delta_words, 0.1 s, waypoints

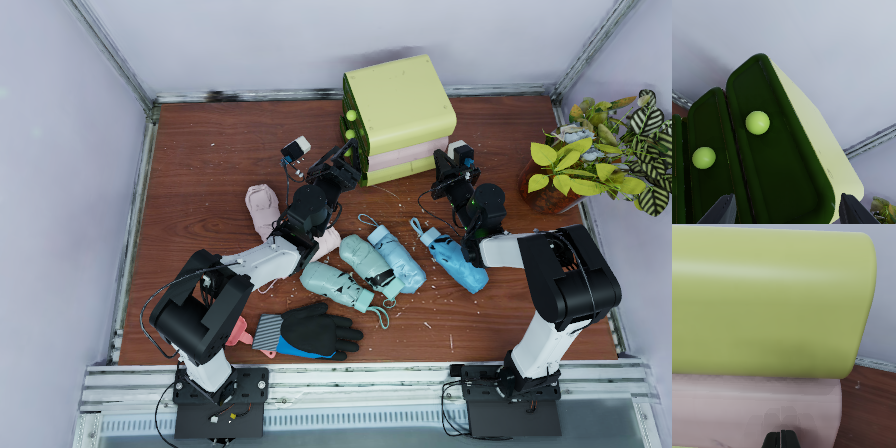R 220 793 466, -33 9 94, 94 -1 33, 0. L 4 714 437, 35 1 94, 57 -79 -21, 55. Camera 927, -2 93 35, 100 2 0

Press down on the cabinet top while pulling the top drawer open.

R left 2 down 4 near 1 tipnear 1 L right 7 up 9 away 2 tipaway 6 cw 19 tipleft 12 close 5
